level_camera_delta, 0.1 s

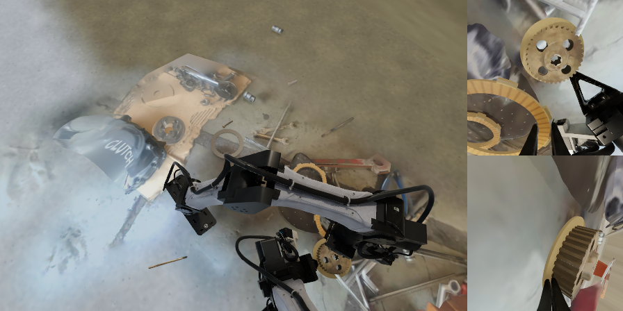R 230 798 7, 75 62 23, 59 -78 20, 0. L 255 695 69, -4 100 -6, -51 -7 -86, 12. Camera 812, 0 92 40, 100 0 0

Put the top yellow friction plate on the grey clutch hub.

R498504499499500503500 L518496452498468502488
